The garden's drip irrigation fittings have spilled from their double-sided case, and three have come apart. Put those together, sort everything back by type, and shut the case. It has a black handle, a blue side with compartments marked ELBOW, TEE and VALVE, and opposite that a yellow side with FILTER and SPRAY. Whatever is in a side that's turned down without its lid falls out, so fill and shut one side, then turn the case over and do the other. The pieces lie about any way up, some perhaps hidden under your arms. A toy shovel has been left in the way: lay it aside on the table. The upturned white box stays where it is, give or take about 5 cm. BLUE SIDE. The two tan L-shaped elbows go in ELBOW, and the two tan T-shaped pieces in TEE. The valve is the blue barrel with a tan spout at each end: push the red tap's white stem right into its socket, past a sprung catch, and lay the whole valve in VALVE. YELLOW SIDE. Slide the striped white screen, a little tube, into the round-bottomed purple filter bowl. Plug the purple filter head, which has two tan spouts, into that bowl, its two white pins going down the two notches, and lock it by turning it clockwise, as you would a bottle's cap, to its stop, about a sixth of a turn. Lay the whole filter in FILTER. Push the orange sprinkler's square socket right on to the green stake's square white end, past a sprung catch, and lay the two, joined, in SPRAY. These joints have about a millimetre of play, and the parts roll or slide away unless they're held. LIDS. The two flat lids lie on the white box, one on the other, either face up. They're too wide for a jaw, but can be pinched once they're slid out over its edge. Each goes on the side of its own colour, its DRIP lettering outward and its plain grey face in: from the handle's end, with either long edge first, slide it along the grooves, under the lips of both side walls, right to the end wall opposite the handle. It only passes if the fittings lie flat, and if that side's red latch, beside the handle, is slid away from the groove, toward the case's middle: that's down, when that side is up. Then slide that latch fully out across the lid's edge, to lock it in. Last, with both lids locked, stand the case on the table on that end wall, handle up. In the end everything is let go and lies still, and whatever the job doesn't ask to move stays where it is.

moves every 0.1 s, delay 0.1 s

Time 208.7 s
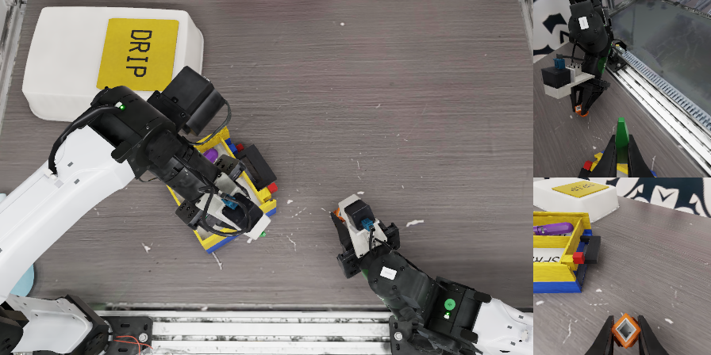C571 R526689302452537579583492555022 L496656287565562457438511422011

R422435475539435507490 L508521515502501501490
R426450471535433506490 L502518510
R428457468533432506490 L499517507501501501490
R438465473527439507490 L498514504
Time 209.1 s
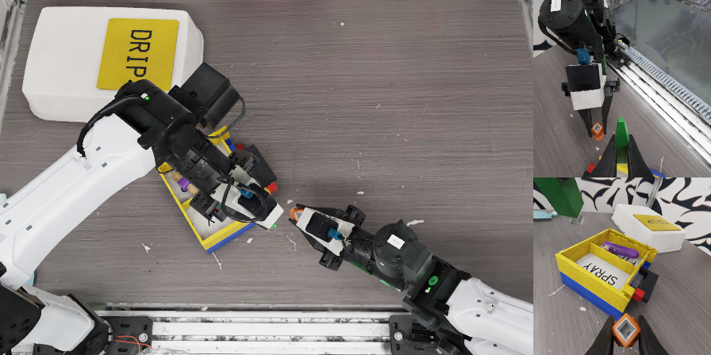C571 R510684300420528553548477585022 L499660290564563456438510422011

R449474479523447506490 L498512502
R466478490516465506490 L499510500
R477480499512479505490 L500509500
R485479499509488505490 L503507500
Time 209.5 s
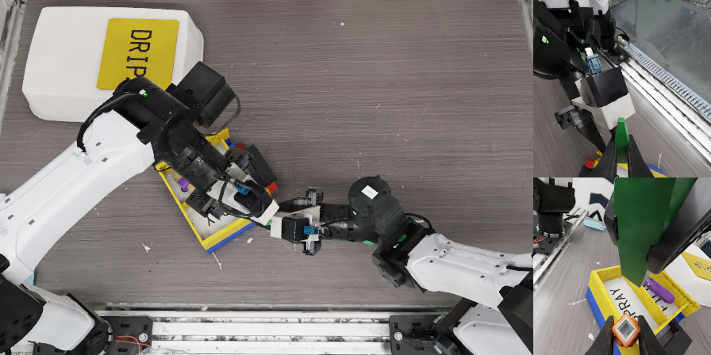C571 R494682298404524513504463593022 L497662291563564456438508422011

R487480499507491505490 L504507501
R489480499506494506490 L505507502
R489480500506495506490 L506507502
R489480500506495506490 L506507503
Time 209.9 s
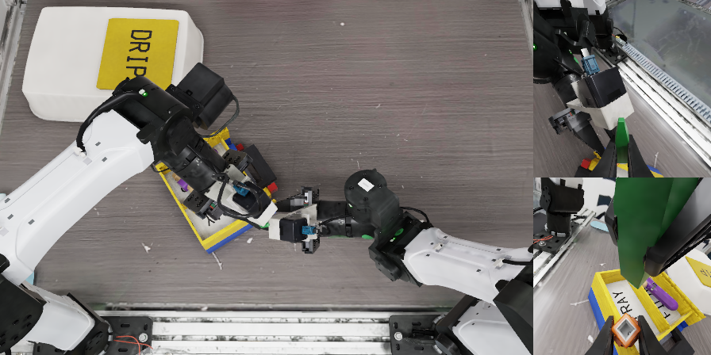C571 R494682298403524509499461592022 L496662291563564455438506422011

R489480500506495506490 L506507503
R489480500506495506490 L506507503
R489480500506495506490 L506507503
R493487501503497504490 L502508502502501499490
R497494502501500501490 L497510502
R498496501 L496510503
R499497500500500500490 L495509503502502497490
R498495499 L500510502503506494490
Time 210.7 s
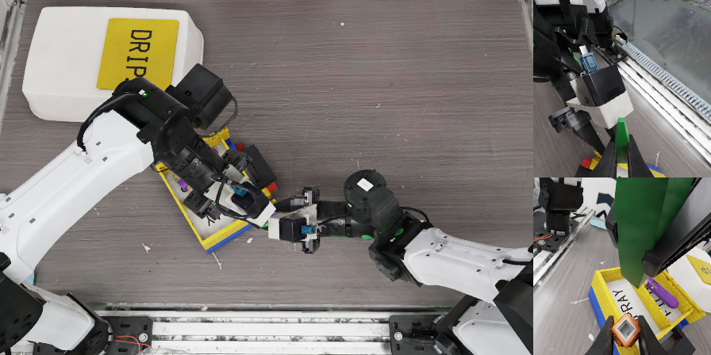C571 R494682298404525510499462593022 L496663291563564455437508422011

R498494498501498502490 L505512500503510491490
R497492499502498503490 L509515498502511490490
R497492499502498503490 L510517498500511491490
R497492498502498503490 L510514498499507494490
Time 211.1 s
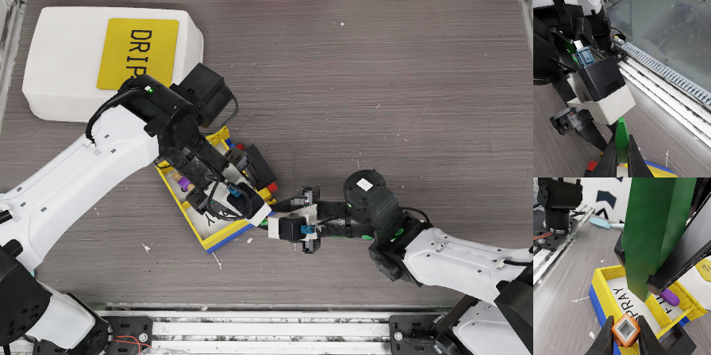C571 R494683298404526510500463593022 L496665292563561453433514427011

R497491499502498503490 L511511499498503497490
R497491499502498503490 L509506498
R497492499502498503490 L508504496
R497492499502498503490 L506503495
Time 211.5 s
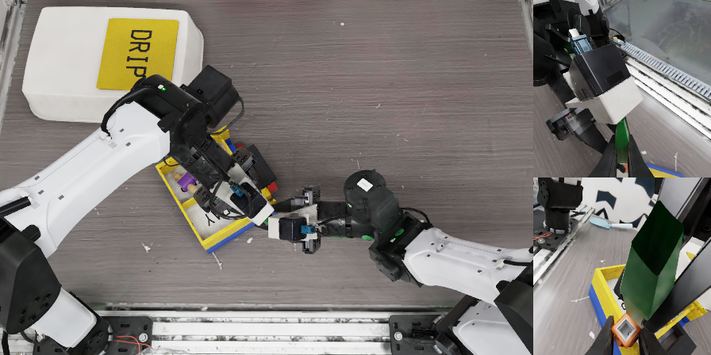C571 R494683298404526510500463593022 L498668293564560451431516429011

R497494499 L505503495
R498495499 L503503495497501500490
R498497500 L503503495497501500490
R499498500 L503504495497501500490
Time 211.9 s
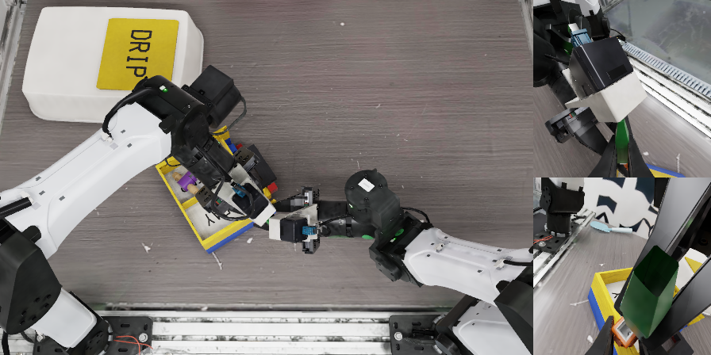C571 R494681298403524509499461592022 L499668294564560451431517430011

L503503495497501500490
L502503495
L501502497
L500502498
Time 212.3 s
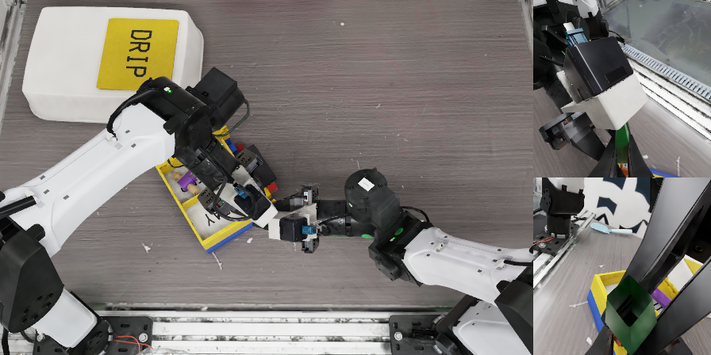C571 R493681298403523509499461592022 L499669293564559450430516430011

L500502499
L500502499
hold
hold
